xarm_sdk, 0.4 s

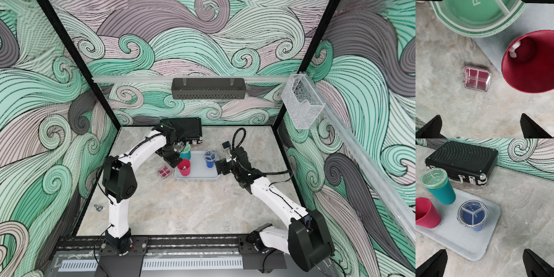R 342 -148 182, 74 33 -58, 41 -91 0, 89. L 367 138 136, 9 16 -98, -63 -75 -18, 92. Camera -122 -56 898, 64 -2 -77, -1 -100 1
right.set_servo_cartesian([342.4, -148.0, 181.9, 179.7, -54.4, 24.5])
right.set_gripper_position(812)
left.set_servo_cartesian([366.5, 138.4, 136.1, -169.7, 2.0, -39.6])
left.set_gripper_position(843)

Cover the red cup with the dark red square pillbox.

right.set_servo_cartesian([342.3, -147.9, 181.9, 179.8, -54.3, 24.5])
right.set_gripper_position(819)
left.set_servo_cartesian([369.5, 157.3, 127.8, -173.5, -1.5, -16.4])
left.set_gripper_position(850)
